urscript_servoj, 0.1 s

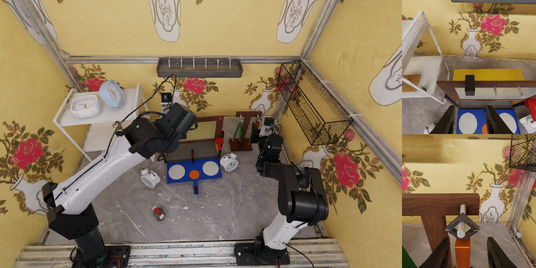R joints -9 101 45 55 -9 0, 498 -359 204, 100 0 -1, 0 -100 0, 44. L joints -53 108 126 -67 -48 -39, 363 33 361, 86 10 -50, 10 -99 -2, 39. Camera -63 -63 801, 65 -2 -76, -2 -100 1
servoj([-0.1617, 1.7707, 0.7937, 0.9582, -0.1509, -0.0002]) # right
rq_move(133) # right
servoj([-0.9325, 1.8876, 2.1940, -1.1702, -0.8377, -0.6794]) # left
rq_move(146) # left

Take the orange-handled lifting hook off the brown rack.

servoj([-0.1608, 1.7708, 0.7937, 0.9582, -0.1509, 0.0007]) # right
rq_move(144) # right
rq_move(144) # left
